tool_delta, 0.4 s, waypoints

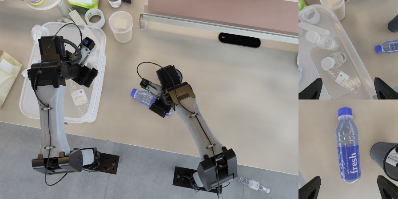R 49 919 227, -22 96 15, 50 -2 87, 92. L -228 784 312, 23 88 42, 83 5 -55, 84. Camera 1064, 0 97 24, 100 0 0

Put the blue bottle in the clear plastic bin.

R480525375478522512501 L533580536472498585491
